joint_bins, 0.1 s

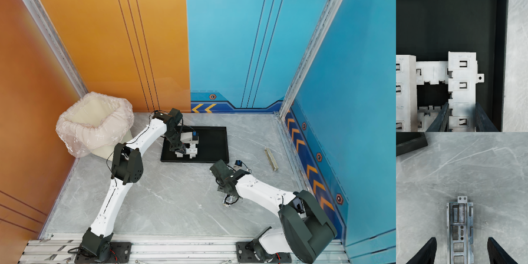R joints 35 80 41 -38 21 54, 244 -210 44, 39 -18 -90, -37 -93 3, 62. L joints -26 149 140 -72 23 62, 452 14 41, -4 -40 -91, -100 0 4, 31. Camera -122 -57 871, 64 0 -77, 0 -100 0

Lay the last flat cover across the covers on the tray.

127 130 127 131 127 127 174 128 128 127 129 128 127 68
